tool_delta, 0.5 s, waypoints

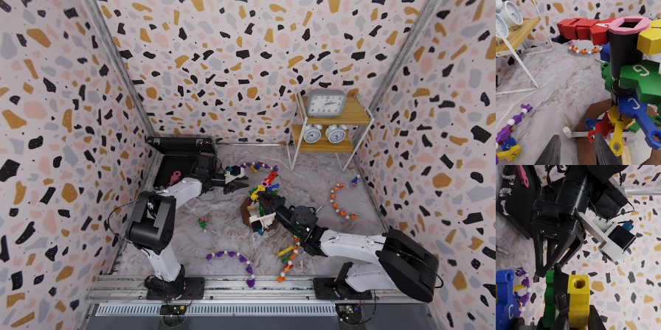R 61 656 397, -69 0 72, -1 -100 0, 14. L 5 706 490, 95 30 12, 6 22 -97, 30. Camera 879, 2 77 64, 100 -2 0

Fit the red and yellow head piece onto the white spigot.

R501491500503500500486 L500500500500500500501
